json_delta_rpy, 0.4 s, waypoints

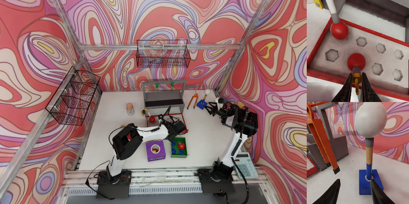R 485 -382 93, 74 66 -10, 66 -75 -5, 55. L 291 -10 79, 65 11 -75, 34 -93 16, 19. Camera -140 69 891, 64 -1 -77, -2 -100 -1

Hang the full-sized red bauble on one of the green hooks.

{"right": {"position": {"x": -0.2, "y": 0.1, "z": -0.3}, "grip": 0.58}, "left": {"position": {"x": 0.9, "y": -0.8, "z": 23.2}, "rotation": {"roll": -0.1, "pitch": 0.0, "yaw": 0.0}, "grip": 0.18}}
